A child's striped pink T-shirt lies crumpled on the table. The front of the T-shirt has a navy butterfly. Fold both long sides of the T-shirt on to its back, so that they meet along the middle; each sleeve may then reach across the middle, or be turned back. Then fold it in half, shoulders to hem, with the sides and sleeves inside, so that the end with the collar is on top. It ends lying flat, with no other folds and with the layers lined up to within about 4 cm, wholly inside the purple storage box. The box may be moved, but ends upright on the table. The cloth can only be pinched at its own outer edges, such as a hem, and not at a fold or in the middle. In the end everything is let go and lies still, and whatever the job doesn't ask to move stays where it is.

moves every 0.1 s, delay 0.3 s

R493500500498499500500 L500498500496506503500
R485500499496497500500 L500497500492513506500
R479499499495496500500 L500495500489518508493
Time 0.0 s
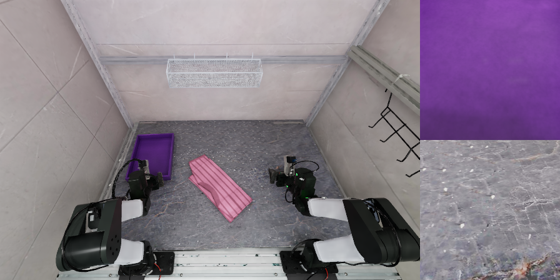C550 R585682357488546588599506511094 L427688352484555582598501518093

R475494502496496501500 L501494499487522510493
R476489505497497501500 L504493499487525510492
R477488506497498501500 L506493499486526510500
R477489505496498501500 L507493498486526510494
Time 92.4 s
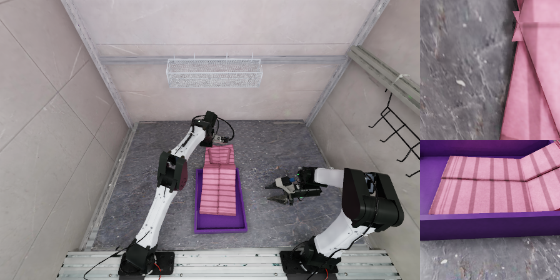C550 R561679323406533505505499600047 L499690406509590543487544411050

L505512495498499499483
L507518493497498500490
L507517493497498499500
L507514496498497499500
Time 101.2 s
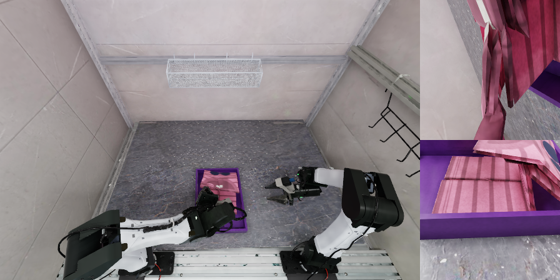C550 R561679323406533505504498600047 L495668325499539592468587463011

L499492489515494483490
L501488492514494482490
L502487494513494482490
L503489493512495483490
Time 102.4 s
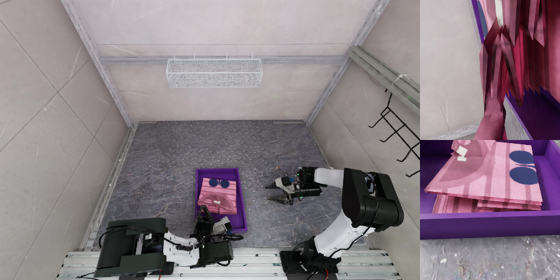C550 R561679323406533505504498600047 L493680311499519598478596481011

L505497499501499493490
L504498500499500492490
L505498500499500493490
L505499500498500493490
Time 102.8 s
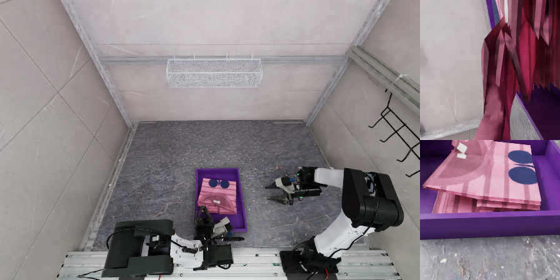C550 R561679323406533505504498600047 L492679310498513599480597486011

L505499500498500493490
L505498500498500494490
L505498500498500494490
L505498500498500494490
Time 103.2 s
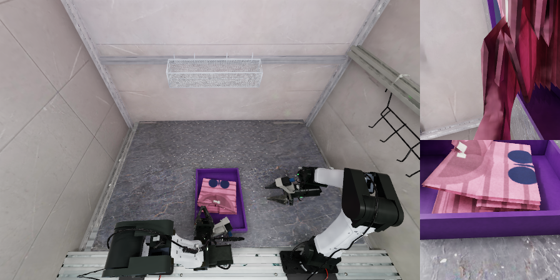C550 R561679323406533505504498600047 L492679310498513599481597487010

L505498500498500495490
L505498500498501495490
L505498500499501495490
L505498500499500495490
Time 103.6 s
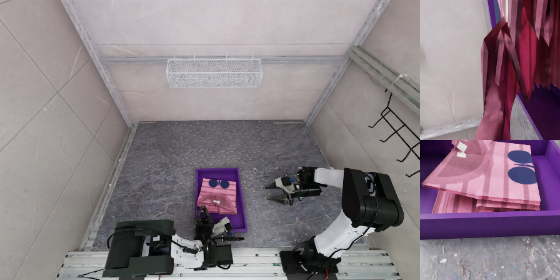C550 R561679323406533505504498600047 L492679310498513599482597486010

L505498500499500495490
L505498500499500495490
L505497500499500495490
L505497500500500495490
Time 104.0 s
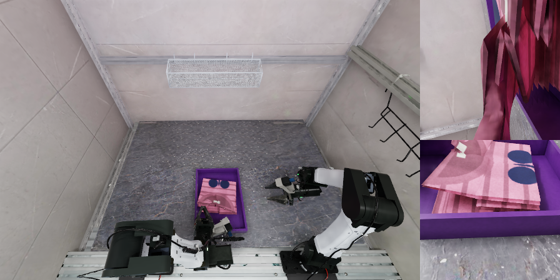C550 R561679323406533505504498600047 L492679310498514599482597486010

L506499491497500494490
L507499483496500493490
L506498479496500494490
L498494485499499496490
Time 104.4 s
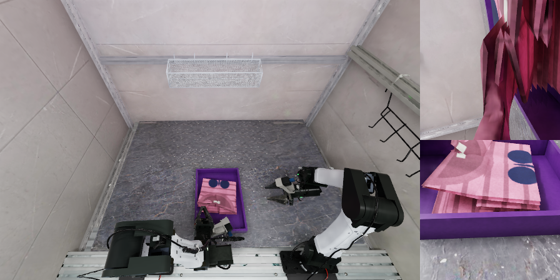C550 R561679323406533505504498600047 L493679310498515599483597485010

L492492489500498498490
L494491491501499498490
L499491490501500498490
L500491491
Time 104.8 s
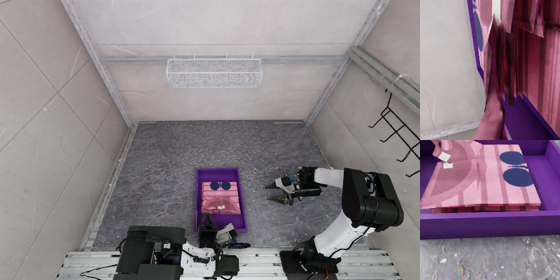C550 R561679323406533505504498600047 L496682304500523597488597477010

L501491492502500499490
L501491492502500499490
L502491492501501499490
L502490494
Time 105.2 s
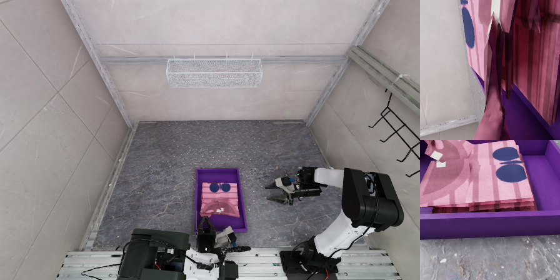C550 R561679323406533505504498600047 L495682301499526597491596474010

L501490498503502500490
L502489500504502500490
L502489501504502500490
L502489501504502501490
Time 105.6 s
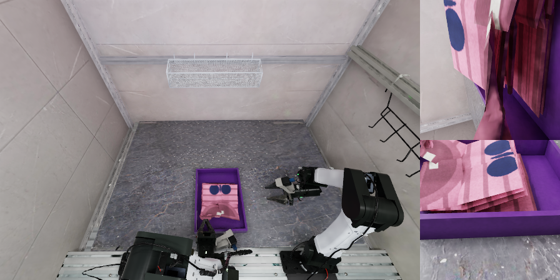C550 R561679323406533505504498600047 L495683298498528596492596472010

L503489501504502501490
L503489501504502500490
L504491501504502500490
L503492501503502499490
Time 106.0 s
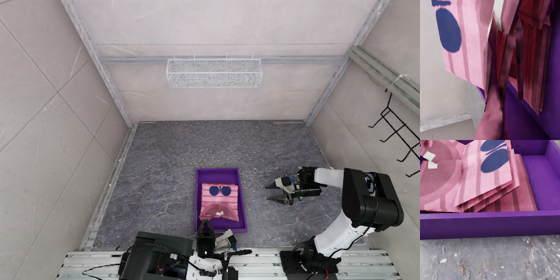C550 R561679323406533505504498600047 L494683298498528596492596472010

L503494501503502499490
L502496501
L502497500
hold
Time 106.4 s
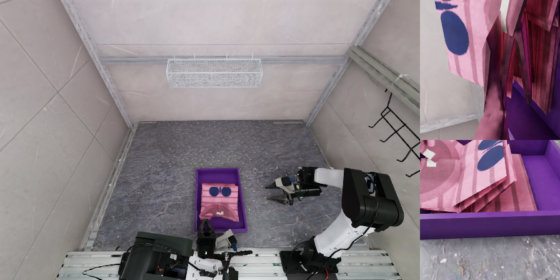C550 R561679323406533505504498600047 L495681298498526597491596474010

hold
hold
hold
hold
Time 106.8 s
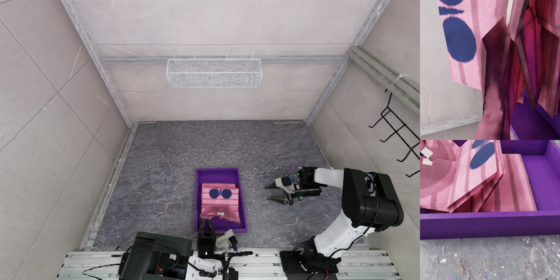C550 R561679323406533505504498600047 L495680298500524597491597476010

hold
hold
hold
hold
